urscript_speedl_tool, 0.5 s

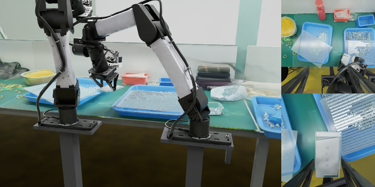R -139 312 1073, 19 93 33, 82 3 -58, 63. L -243 94 1163, 10 88 46, 97 1 -23, 92. Camera 418, 0 30 95, 100 0 0

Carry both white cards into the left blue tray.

speedl(in_tool([-0.084, -0.060, 0.076, 0.10, 0.00, -0.21]), a=5) # right
rq_move(90) # right
speedl(in_tool([0.000, 0.000, 0.000, 0.00, 0.00, 0.00]), a=5) # left
rq_move(0) # left
